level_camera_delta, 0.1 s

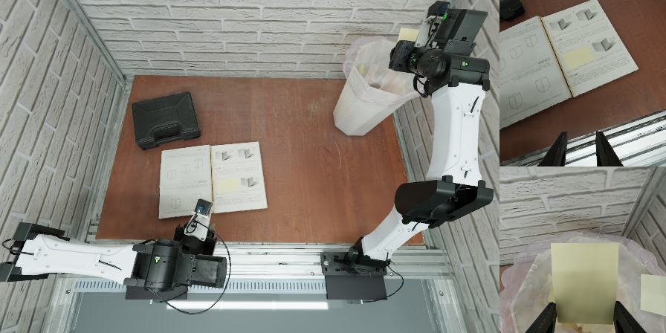R 426 484 532, 13 57 81, 99 1 -16, 50. L -108 672 102, 20 77 61, 95 1 -32, 29. Camera 844, 1 92 38, 100 -2 0

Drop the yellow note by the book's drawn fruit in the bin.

R505516510497502500528 L500500500500500500501
